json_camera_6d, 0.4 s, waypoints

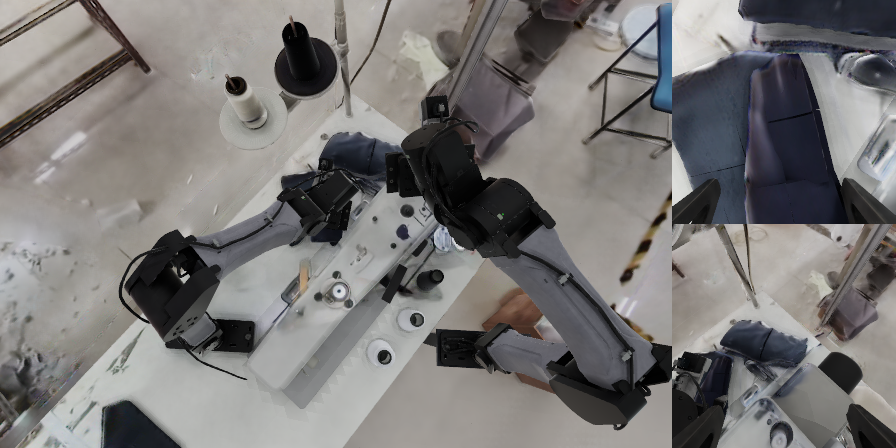R 144 -117 631, -4 -50 86, 100 -10 -1, 89. L -35 -38 881, 6 -13 99, 99 17 -3, 92. Camera 890, -2 -25 -97
{"right": {"position": [0.144, -0.117, 0.631], "rotation": [-0.088, -0.858, -0.506, 0.995, -0.096, -0.009], "gripper": 0.089}, "left": {"position": [-0.035, -0.038, 0.881], "rotation": [0.162, -0.977, -0.138, 0.985, 0.168, -0.033], "gripper": 0.092}}

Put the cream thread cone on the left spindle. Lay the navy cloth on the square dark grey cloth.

{"right": {"position": [0.144, -0.117, 0.631], "rotation": [-0.087, -0.858, -0.505, 0.995, -0.095, -0.010], "gripper": 0.090}, "left": {"position": [-0.057, -0.050, 0.894], "rotation": [0.145, -0.982, -0.123, 0.987, 0.153, -0.053], "gripper": 0.092}}
